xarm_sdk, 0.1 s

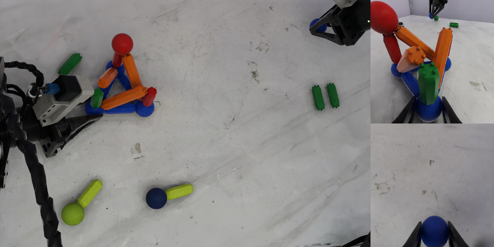R 466 -329 49, 32 31 -90, 67 -74 -2, 33. L 298 124 25, 34 -91 -24, -94 -35 1, 33. Camera 3 201 728, 34 -30 -89, -11 -95 27
right.set_servo_cartesian([466.3, -328.8, 49.3, -179.0, -26.1, 41.6])
right.set_gripper_position(291)
left.set_servo_cartesian([297.9, 123.6, 24.6, 177.2, -76.0, -66.9])
left.set_gripper_position(296)

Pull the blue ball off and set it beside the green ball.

right.set_servo_cartesian([467.4, -333.3, 36.4, -178.9, -26.6, 41.1])
right.set_gripper_position(0)
left.set_servo_cartesian([301.6, 126.5, 23.8, 178.7, -75.3, -66.6])
left.set_gripper_position(0)
